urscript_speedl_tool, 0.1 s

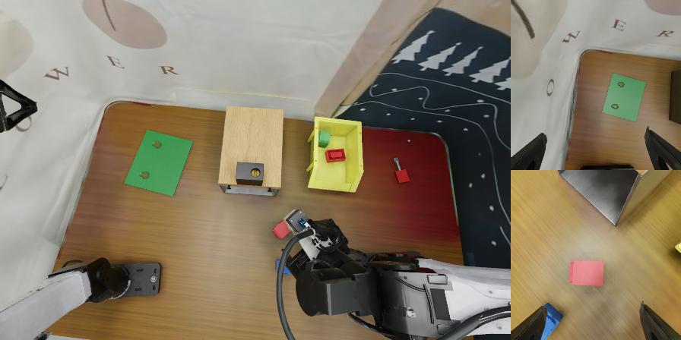R 110 538 -5, -35 84 42, 76 -1 65, 85. L -360 293 172, -1 88 48, 100 0 3, 92. Camera 609, 2 96 27, 100 -2 0

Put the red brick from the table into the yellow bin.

speedl(in_tool([-0.005, -0.001, 0.004, -0.01, -0.01, -0.03]), a=5) # right
rq_move(23) # right
speedl(in_tool([0.000, 0.000, 0.000, 0.00, 0.00, 0.00]), a=5) # left
rq_move(0) # left
